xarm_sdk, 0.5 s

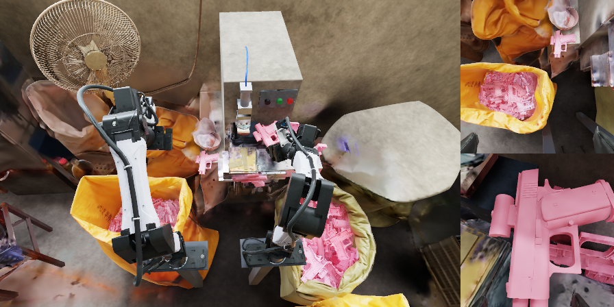R 376 -209 81, 67 32 -67, 37 -92 -6, 63. L 279 212 275, 49 1 -87, -2 -100 -3, 92. Camera -176 1 888, 55 -3 -84, -5 -100 1
right.set_servo_cartesian([376.2, -208.6, 80.6, -174.5, -47.4, 18.0])
right.set_gripper_position(580)
left.set_servo_cartesian([279.1, 211.5, 274.8, -178.3, -29.3, -2.2])
left.set_gripper_position(850)

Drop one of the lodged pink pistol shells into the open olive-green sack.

right.set_servo_cartesian([385.5, -202.6, 67.0, -174.0, -46.2, 16.5])
right.set_gripper_position(572)
